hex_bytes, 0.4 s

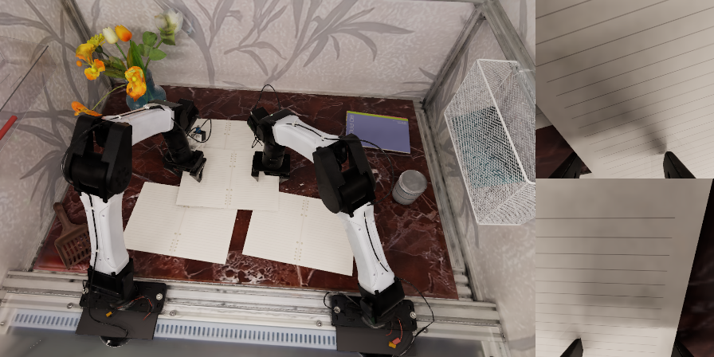R 20 845 527, -8 100 -1, 100 8 -5, 64. L -218 835 528, 7 99 -10, 94 -10 -32, 62. Camera 860, 2 85 53, 100 -2 0

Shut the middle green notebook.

8008008007F98017FB5527FE8277A18057F47EB589
